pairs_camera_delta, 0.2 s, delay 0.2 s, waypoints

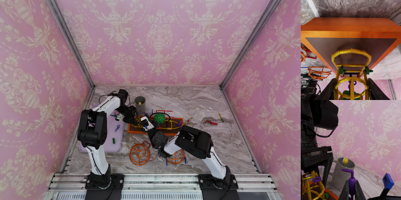R -23 99 842, -32 -82 47, 90 -42 -12, 10. L -93 130 903, 53 56 63, 7 -77 63, 51. Camera 882, 0 -63 -78

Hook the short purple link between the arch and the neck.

R: position x=-3 y=+2 z=+2 rotation rx=-0.5 ry=+6.8 rz=-4.9 grip=-10 | L: position x=+3 y=-1 z=-2 rotation rx=+0.9 ry=-5.8 rz=+4.5 grip=-41
